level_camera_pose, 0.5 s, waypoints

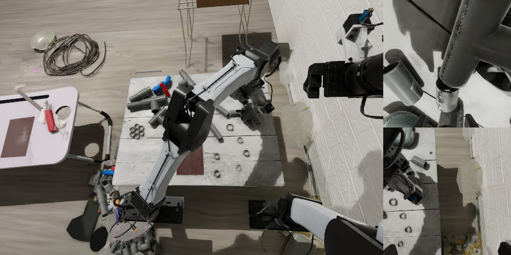R 267 395 260, 1 89 45, 100 1 -5, 95. L 126 645 407, 3 97 22, -79 16 -59, 37. Camera 700, -10 91 40, 99 11 0
R567599315501589545600501495095 L532661352503597522421516441037

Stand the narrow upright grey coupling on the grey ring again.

L533670352503598521420515442038
